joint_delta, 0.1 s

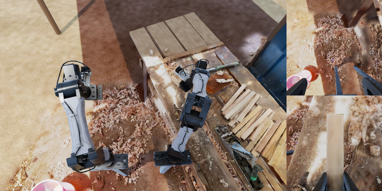R joints -24 108 87 -53 -21 -57, 409 -286 107, 38 24 -89, 58 -81 3, 26. L joints 12 77 100 -85 7 11, 274 218 303, 46 -2 -89, -2 -100 1, 92. Camera -142 -24 984, 49 -1 -87, -6 -100 -2

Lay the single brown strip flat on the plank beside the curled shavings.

R532571518500467425483
